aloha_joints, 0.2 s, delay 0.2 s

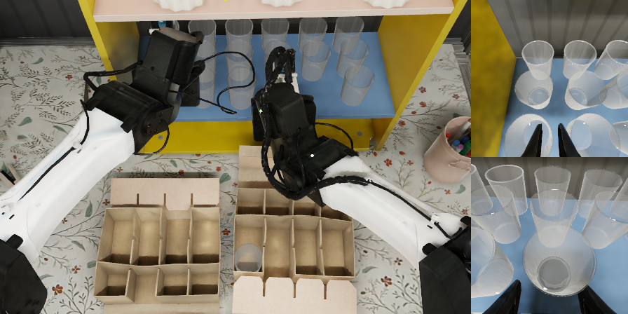R joints 31 104 73 -2 27 15, 473 -90 176, 87 2 -50, 4 -100 2, 57. L joints -30 112 100 -32 -24 -20, 496 97 227, 78 2 -62, 1 -100 -1, 15. Camera 2 -8 869, 46 0 -89, -1 -100 0
[-0.524, 1.958, 1.752, -0.565, -0.423, -0.351, 0.16, 0.544, 1.811, 1.279, -0.042, 0.468, 0.265, 0.62]

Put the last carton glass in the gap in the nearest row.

[-0.599, 1.655, 1.445, -0.588, -0.472, -0.410, 0.15, 0.618, 1.398, 0.883, -0.051, 0.272, 0.145, 0.62]
